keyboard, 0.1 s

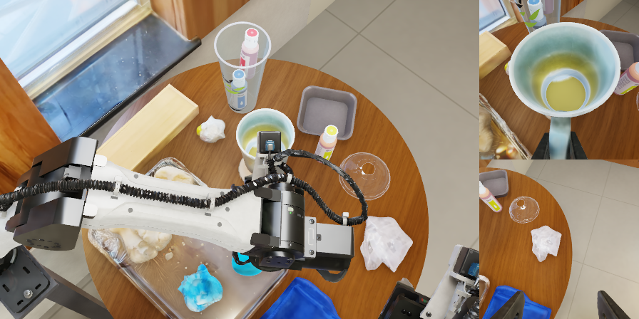R 237 646 101, 30 71 64, 91 0 -42, 63. L 38 733 298, -1 63 78, 100 2 0, 16. Camera 851, 0 91 41, 100 0 0

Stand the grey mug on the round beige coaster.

L> x16
